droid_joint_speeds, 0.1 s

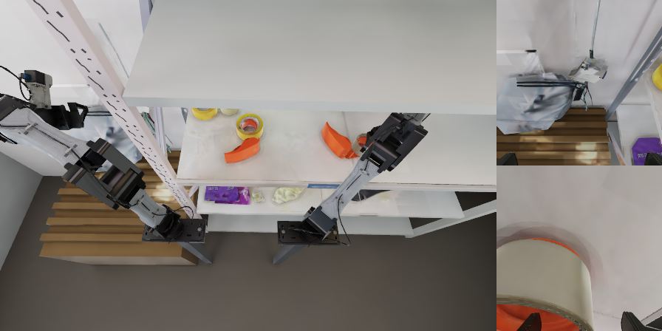R joints -43 134 115 -79 -4 22, 317 -504 54, -6 15 -99, -90 -43 -1, 59. L joints 64 91 94 -61 48 48, 273 505 304, 82 0 -57, 1 -100 2, 92. Camera -177 -15 851, 46 0 -89, 2 -100 1

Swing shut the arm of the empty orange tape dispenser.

[0.01, -0.02, -0.01, 0.02, 0.01, 0.01, 0.37, 0.00, 0.00, 0.00, 0.00, 0.00, 0.00, 0.00]
